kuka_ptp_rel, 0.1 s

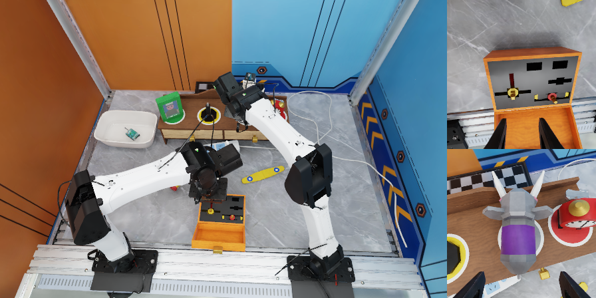R joints 36 124 125 -62 31 43, 467 -68 212, 63 -18 -76, -26 -97 1, 74. L joints -59 95 84 -73 0 -54, 165 32 153, 4 -7 -100, -9 -99 7, 34. Camera -134 -26 905, 54 4 -84, 4 -100 -2

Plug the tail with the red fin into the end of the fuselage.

R: PTP_REL {A1 -0.01, A2 0.03, A3 0.08, A4 -0.03, A5 0.00, A6 0.00}
R: GRIP(74.0)
L: PTP_REL {A1 -0.04, A2 0.01, A3 -0.79, A4 0.92, A5 0.01, A6 -0.06}
L: GRIP(33.6)
